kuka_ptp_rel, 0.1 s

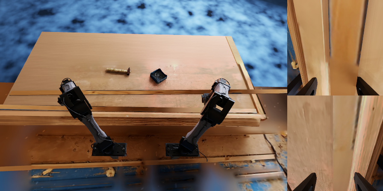R joints -33 110 79 -58 0 56, 295 -421 54, 0 1 -100, -100 -1 0, 61. L joints 37 120 84 -57 -11 -53, 277 486 19, -16 13 -98, 99 0 -16, 62. Camera -181 41 1003, 50 -2 -86, 0 -100 3

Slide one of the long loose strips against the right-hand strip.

R: GRIP(61.9)
L: PTP_REL {A1 0.06, A2 -0.05, A3 -0.03, A4 -0.70, A5 -0.70, A6 0.03}
L: GRIP(61.7)
